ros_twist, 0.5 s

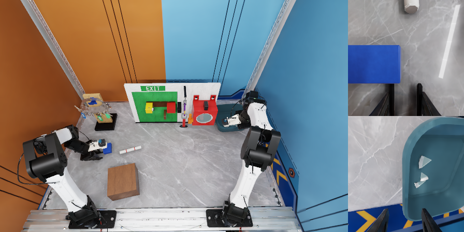R 451 -440 111, 27 -5 -96, 96 10 26, 45. L 316 372 17, 7 -41 -91, -97 -22 3, 43. Camera -123 -69 888, 64 0 -77, -1 -100 -1

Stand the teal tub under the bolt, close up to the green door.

right_twist: {linear: {x: 0.021, y: 0.002, z: -0.080}, angular: {x: 0.00, y: 0.00, z: 0.00}}
right_gripper: {position: 0.045}
left_twist: {linear: {x: -0.001, y: 0.006, z: 0.014}, angular: {x: 0.00, y: 0.00, z: 0.00}}
left_gripper: {position: 0.058}
